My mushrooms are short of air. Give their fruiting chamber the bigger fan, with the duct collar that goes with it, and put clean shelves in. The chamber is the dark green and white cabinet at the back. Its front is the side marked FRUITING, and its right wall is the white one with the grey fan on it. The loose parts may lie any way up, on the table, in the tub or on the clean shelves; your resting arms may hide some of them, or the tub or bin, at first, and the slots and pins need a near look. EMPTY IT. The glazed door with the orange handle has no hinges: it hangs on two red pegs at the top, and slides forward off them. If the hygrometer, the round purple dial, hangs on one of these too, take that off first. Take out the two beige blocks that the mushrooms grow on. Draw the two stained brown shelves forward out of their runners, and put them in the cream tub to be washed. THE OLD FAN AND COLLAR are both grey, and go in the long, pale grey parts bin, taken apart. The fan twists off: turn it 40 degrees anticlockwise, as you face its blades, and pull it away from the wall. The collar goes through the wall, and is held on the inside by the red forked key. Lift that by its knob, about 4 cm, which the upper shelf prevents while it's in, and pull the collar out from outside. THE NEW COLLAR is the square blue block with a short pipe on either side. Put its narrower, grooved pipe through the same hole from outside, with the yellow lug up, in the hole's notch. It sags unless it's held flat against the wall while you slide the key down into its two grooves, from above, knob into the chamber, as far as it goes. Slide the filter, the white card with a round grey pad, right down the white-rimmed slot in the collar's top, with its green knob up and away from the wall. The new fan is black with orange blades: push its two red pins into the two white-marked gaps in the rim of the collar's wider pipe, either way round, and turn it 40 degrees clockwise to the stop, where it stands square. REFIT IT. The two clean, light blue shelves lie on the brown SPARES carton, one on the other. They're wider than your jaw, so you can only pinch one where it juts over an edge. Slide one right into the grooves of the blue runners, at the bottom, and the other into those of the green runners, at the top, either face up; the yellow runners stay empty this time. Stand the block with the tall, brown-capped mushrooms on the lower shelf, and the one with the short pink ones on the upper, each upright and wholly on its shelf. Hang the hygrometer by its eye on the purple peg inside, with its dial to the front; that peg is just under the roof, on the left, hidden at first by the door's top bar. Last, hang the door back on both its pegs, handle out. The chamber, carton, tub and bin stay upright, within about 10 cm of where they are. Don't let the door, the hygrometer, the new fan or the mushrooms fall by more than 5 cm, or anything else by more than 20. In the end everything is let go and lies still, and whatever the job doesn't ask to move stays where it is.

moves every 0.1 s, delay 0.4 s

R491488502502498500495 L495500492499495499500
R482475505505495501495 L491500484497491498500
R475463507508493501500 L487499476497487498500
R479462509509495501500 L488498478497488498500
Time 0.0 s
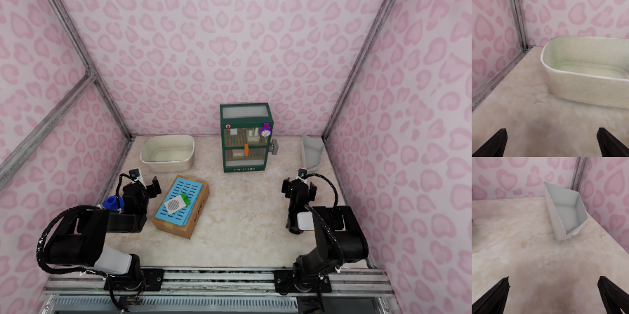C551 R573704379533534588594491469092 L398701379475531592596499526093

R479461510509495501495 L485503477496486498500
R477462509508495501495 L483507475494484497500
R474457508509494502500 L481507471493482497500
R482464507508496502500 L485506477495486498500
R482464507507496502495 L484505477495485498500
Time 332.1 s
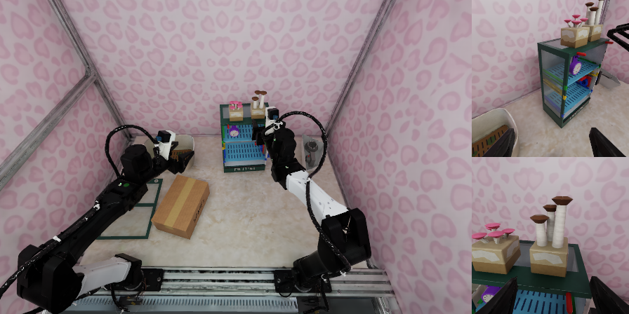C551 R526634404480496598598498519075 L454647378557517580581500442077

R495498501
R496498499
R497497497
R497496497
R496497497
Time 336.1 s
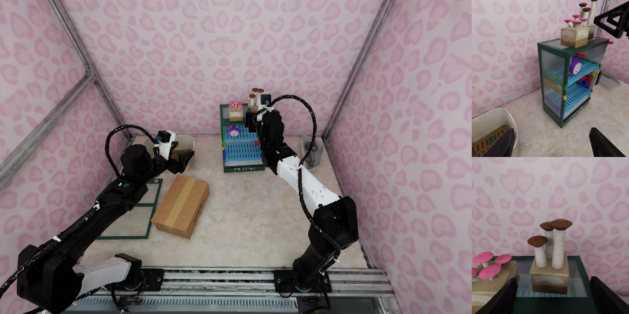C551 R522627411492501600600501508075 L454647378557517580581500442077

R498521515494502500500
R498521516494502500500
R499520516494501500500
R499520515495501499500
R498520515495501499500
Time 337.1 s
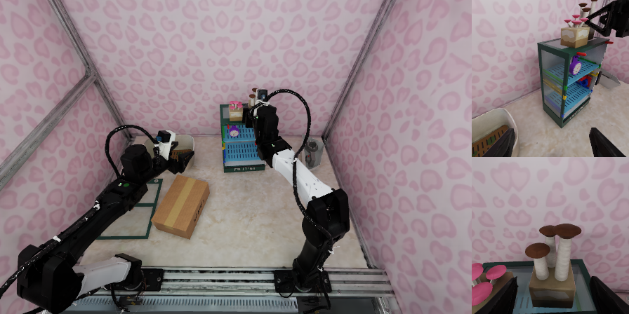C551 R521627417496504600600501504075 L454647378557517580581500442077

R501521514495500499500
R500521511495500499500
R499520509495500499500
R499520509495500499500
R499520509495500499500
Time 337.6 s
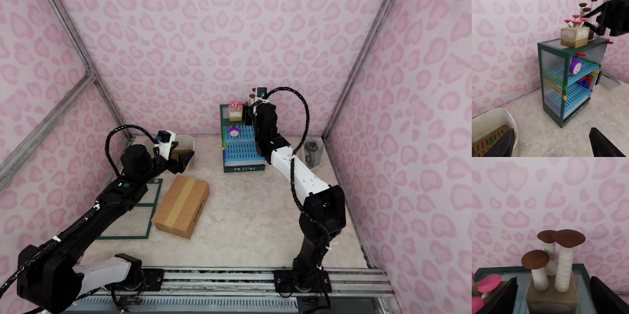C551 R521627420497504600600501503075 L454647378557517580581500442077

R499520509495500499500
R499519508496500500500
R499513505497500500500
R499505501
hold
hold
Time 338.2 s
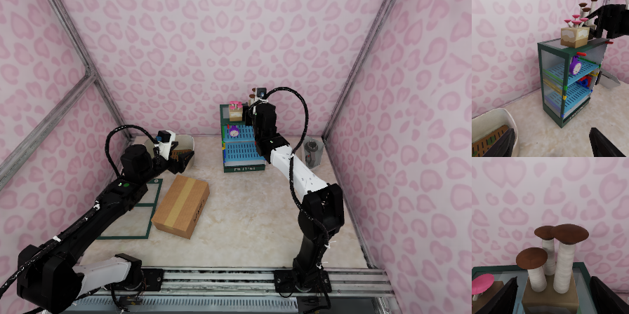C551 R521630422497506600600500503075 L454647378557517580581500442077

hold
R500499499500499500460
R500499499500499500460
R500499500500500500460
R501499500500500500460
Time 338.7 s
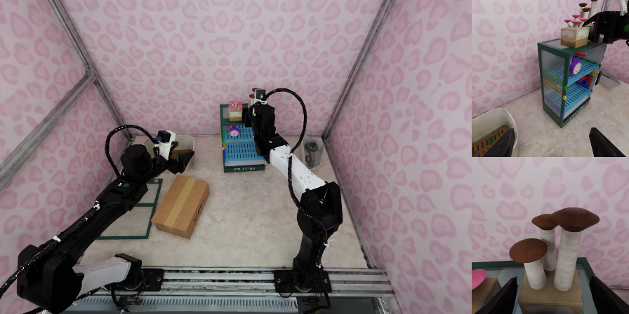C551 R521633422497508600600500503075 L454647378557517580581500442077

R501500500500500500460
R501499499500500500460
R499493494
R498486489501500501490
R499485488
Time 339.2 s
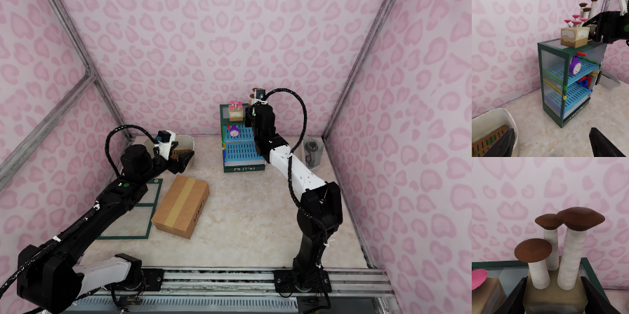C551 R521633422497508600600500503053 L454647378557517580581500442077

R501485488500500500490
R501485489
R500485490
R500485492
R499485492
R499485492
R499485492
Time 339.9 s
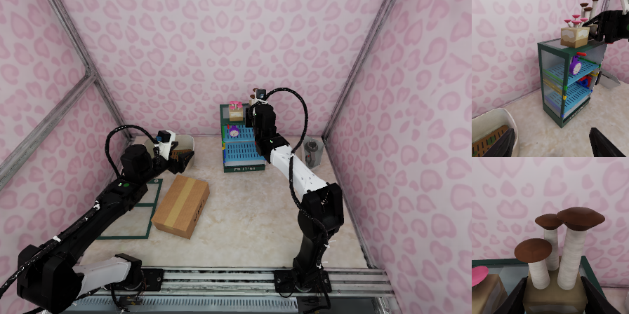C551 R521632421497510599600500503053 L454647378557517580581500442077

R499486493
R499486495503500501490
R501486497504500501490
R502488499504501501490
R502491499503501501490
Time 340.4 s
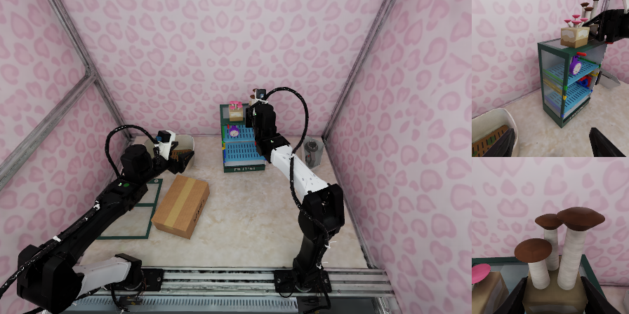C551 R521632420496511599600500504053 L454647378557517580581500442077

R501493500
R501495501
R501495501
R500496501
R500498501
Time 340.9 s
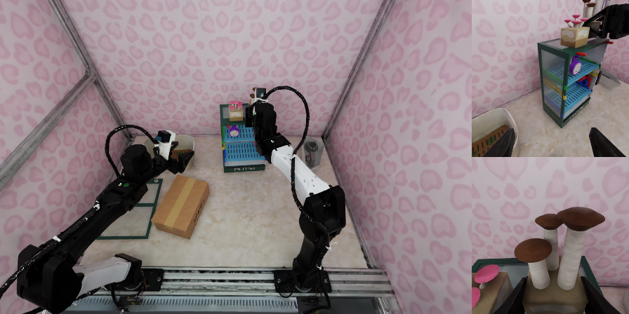C551 R521630419496510599600500504053 L454647378557517580581500442077

hold
hold
hold
R500502500
R499503500
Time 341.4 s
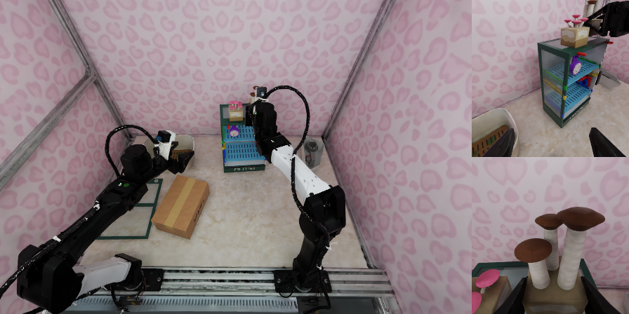C551 R521629419497508600600501503053 L454647378557517580581500442077

R500503500
R500503500
R500503500
R500503500
R506504487499498499490
R513506474499496499490
R514506472499495499490
R513502468499493500490
R513503467499492500490
R510511470497492499490
R510513468496491498490
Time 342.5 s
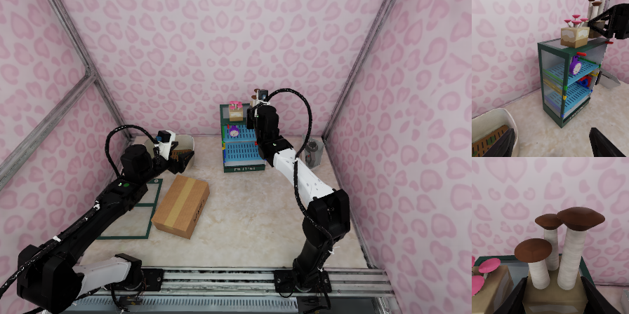C551 R523630415495509599600500505053 L454647378557517580581500442077

R511514467496490498490
R510519469495490497490
R510523468495488497490
R508528467495487497490
R505532474494488497490
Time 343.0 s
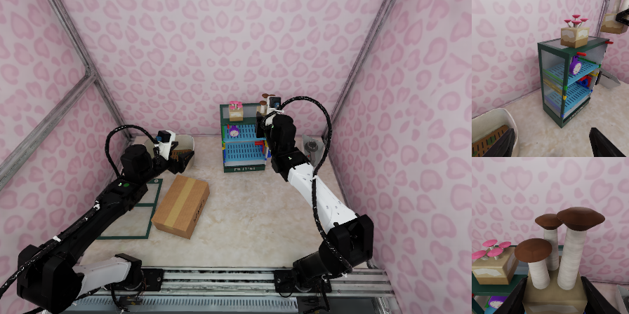C551 R528625400488506599599502512053 L454647378557517580581500442077

R498542487494489498490
R492552498495491498490
R491565505494492498490
R493552506496493498490
R494541505499494500490
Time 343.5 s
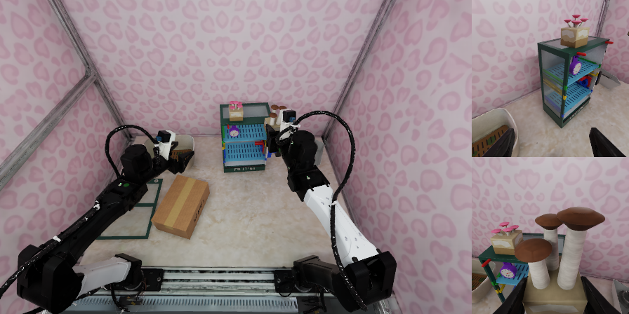C551 R534627386478504598598501522053 L454647378557517580581500442077

R494538506501493500490
R493550506500493500490
R494544506499494500490
R494544505499493500490
R494541504501493500490
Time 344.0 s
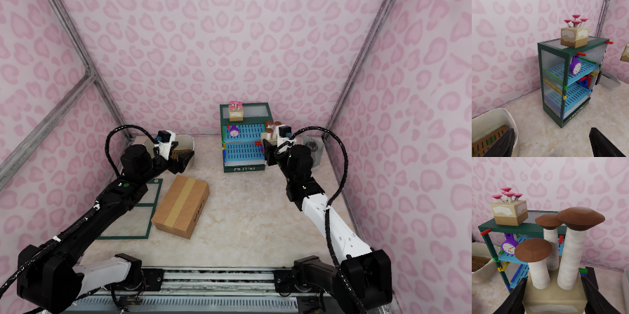C551 R533643385471508595596501529053 L454647378557517580581500442077

R494548504501492500490
R494542503499493499490
R493542503499492500490
R493539504501492500490
R492548505501491500490
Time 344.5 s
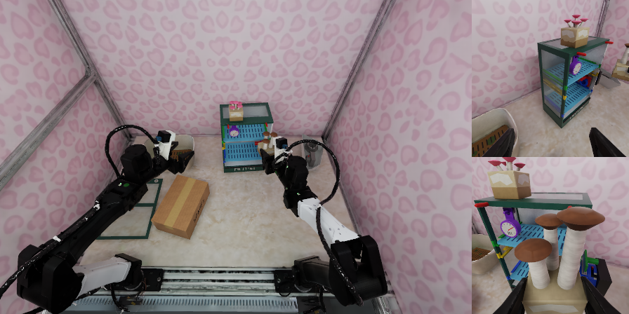C551 R531658386466507594594501534053 L454647378557517580581500442077

R494543503499492500490
R494541501500492500490
R495534500502492500490
R496537500501492500490
R497539499499493500490
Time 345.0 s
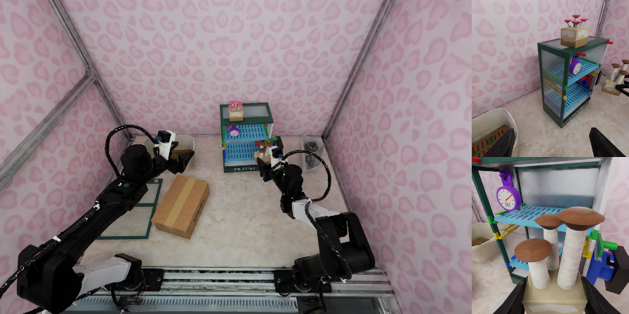C551 R529674388459509591591501541053 L454647378557517580581500442077

R497530497499494500490
R495520500500495500490
R493514502500496500490
R493513505499496499490
R492512507498497499490
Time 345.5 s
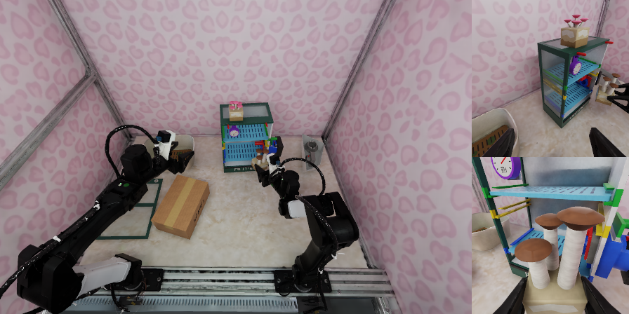C551 R528686390453507588588501547053 L454647378557517580581500442077

R492510508498497499490
R492512507498497500490
R491515506497497499490
R492516505497497499490
R494514503497498499490
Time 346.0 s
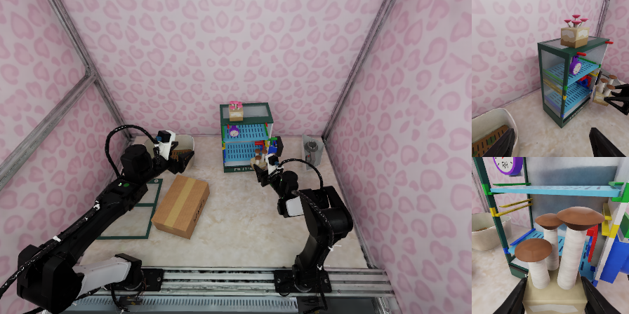C551 R527686392451505587587500549053 L454647378557517580581500442077

R496514501496498499490
R497514500496498499490
R497514500496498499490
R497514500496498499490
R497514500496498499490
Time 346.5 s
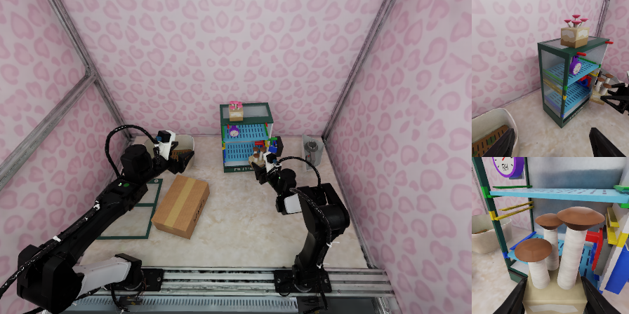C551 R525686395450503586587500550053 L454647378557517580581500442077

R497511500497499500490
R498507500
R499503500
hold
hold
hold
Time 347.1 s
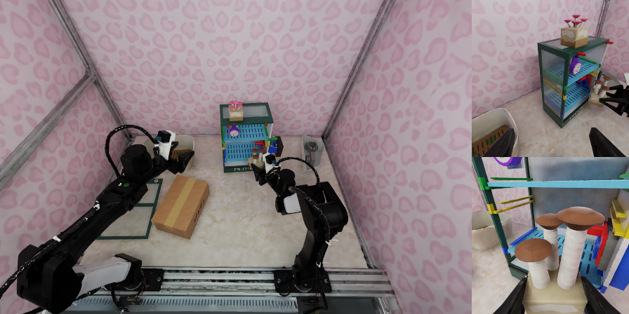C551 R524689395449506586586501551053 L454647378557517580581500442077

R499499503
R497499505
R497500506
R496502506499501500490
R497504507
R498504507498503500490
R499504508498504500490
R499505508498504500490
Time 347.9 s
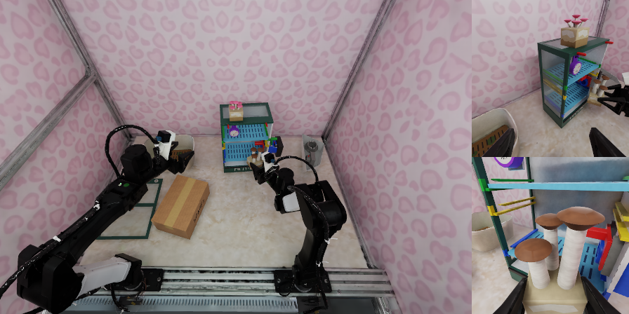C551 R523689396448505585585500552053 L454647378557517580581500442077

R500505508498504500490
R500506509498504501490
R500505509498504501490
R500504508498504501490
R500503508498504501490
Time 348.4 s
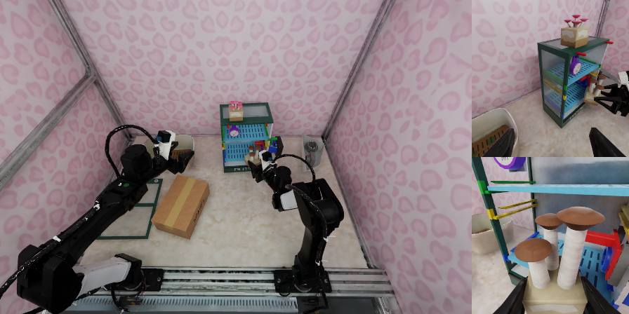C551 R521688398448504585585500552053 L454647378557517580581500442077

R500503509498504501490
R500504509497504501490
R500506509497504500490
R500506508497504500490
R501506508497504501490
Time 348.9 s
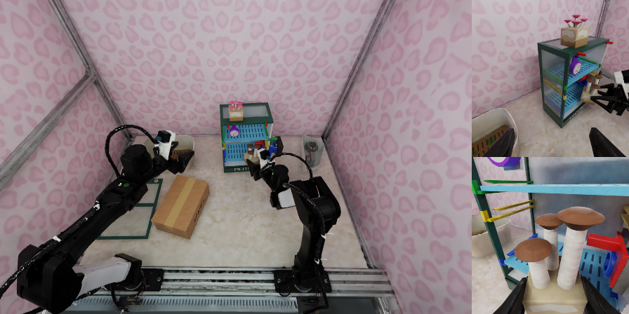C551 R519688401449504586586500551053 L454647378557517580581500442077

R500506508497504501490
R500505509497504501490
R500505509498504500490
R500505509498505500490
R500506509497505500490
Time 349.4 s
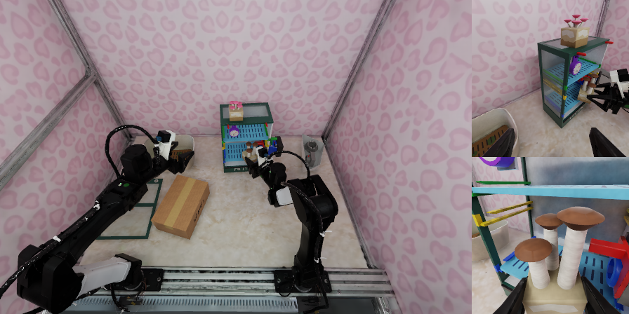C551 R518688404451504587587500549053 L454647378557517580581500442077

R500505508497505500490
R501505509498505500490
R501505509498505501490
R501506509497505501490
R500505508497505501490
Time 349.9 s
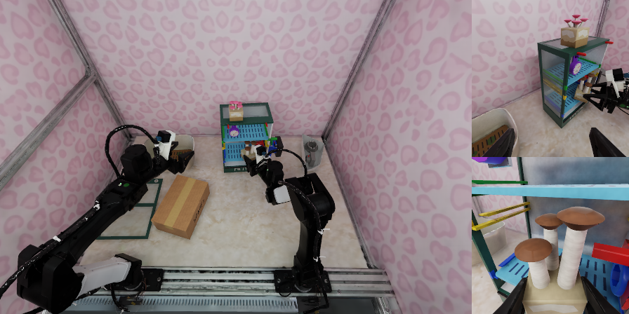C551 R516688407452504588588500548053 L454647378557517580581500442077

R500503509498505500490
R501504509498504500490
R501505509498505500490
R501506509498505500490
R500506508498505500490
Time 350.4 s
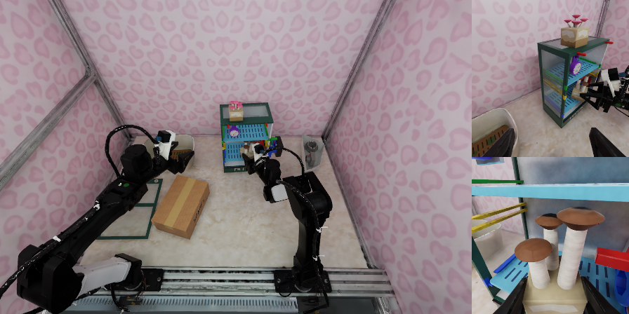C551 R515688409455504589589501545053 L454647378557517580581500442077

R500505508498505500490
R501504509498505500490
R501504509498505501490
R501505509498504501490
R501507509497504500490
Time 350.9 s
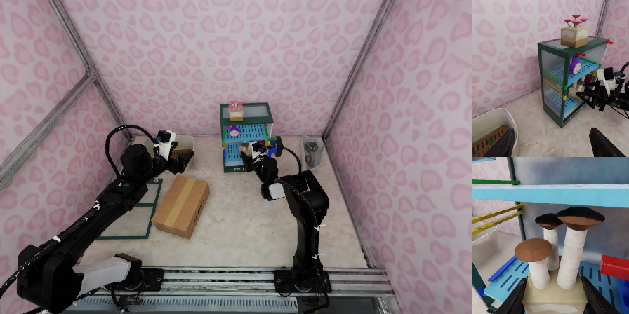C551 R513688412457503590590500543053 L454647378557517580581500442077

R501507508497504500490
R501509506498504500490
R502511505498504500490
R503510504498503501490
R503505503499503501490
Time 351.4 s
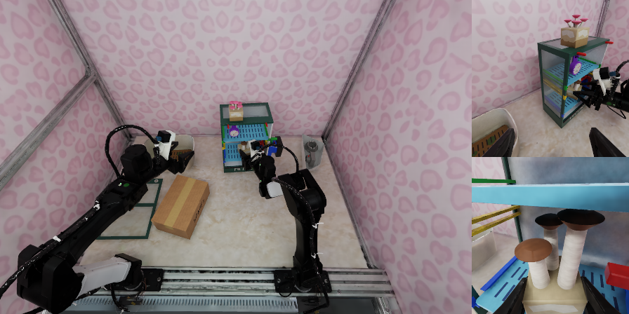C551 R512689415459504591591501541053 L454647378557517580581500442077

R504501502
R503501502
R503501502
R503501502
R503501502
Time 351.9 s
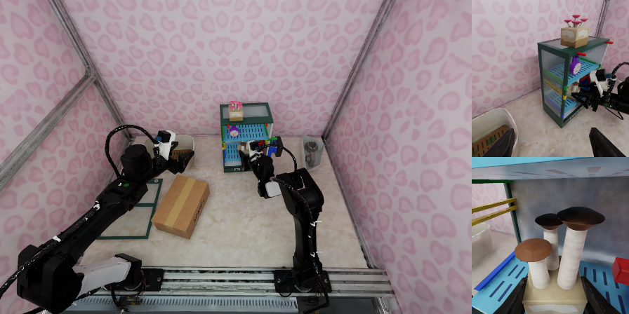C551 R512691416460505591591501540053 L454647378557517580581500442077

R503501501
R502501501
hold
hold
hold
hold
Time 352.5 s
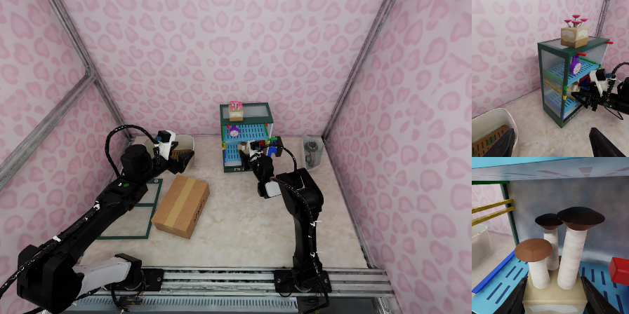C551 R512691417461505592592502539053 L454647378557517580581500442077

R500501500500500500519 L513494504501495499500
R500501500500500500519 L526490508503490499500
R500501500500500500517 L538484513504486498500
L527483514505487497500
L519478518506482496500
